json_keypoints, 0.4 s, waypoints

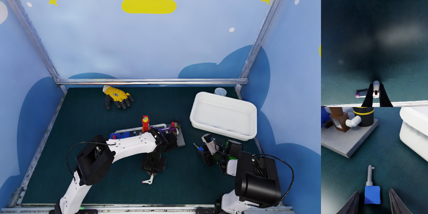R 303 -280 16, 66 50 -56, 60 -80 0, 44. L 180 -24 20, -24 7 -97, -25 -97 -1, 10. Camera -125 -58 883, 64 -1 -77, -1 -100 0
{"right": {"points": [223.0, -339.4, 83.0, 283.7, -254.3, 15.9, 321.9, -305.7, 15.8]}, "left": {"points": [208.6, -32.2, 135.8, 176.6, -38.5, 19.4, 184.1, -9.6, 19.6]}}

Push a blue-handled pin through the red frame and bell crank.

{"right": {"points": [222.3, -338.7, 81.3, 282.7, -253.0, 14.6, 321.2, -305.2, 13.9]}, "left": {"points": [208.6, -32.1, 135.8, 177.7, -33.5, 19.4, 182.8, -14.2, 19.6]}}
